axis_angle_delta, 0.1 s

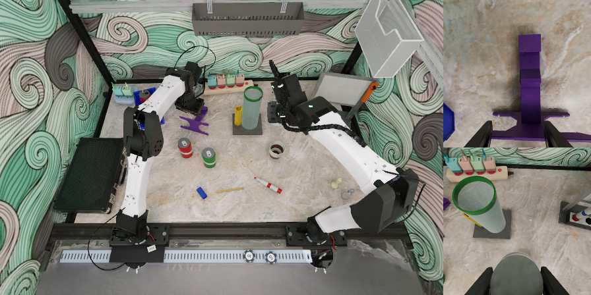R 356 -177 250, 68 0 -73, 3 -100 3, 48. L 483 144 83, 20 -1 -98, -38 -92 -7, 52. Camera -157 2 876, 51 2 -86, 0 -100 -2

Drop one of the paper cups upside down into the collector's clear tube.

right position: 2.2 2.3 2.7; rotation: 0.05 0.18 0.98 6.6; gripper: 4.5
left position: 0.3 -1.7 0.8; rotation: -0.87 -0.28 0.39 5.4; gripper: 5.2
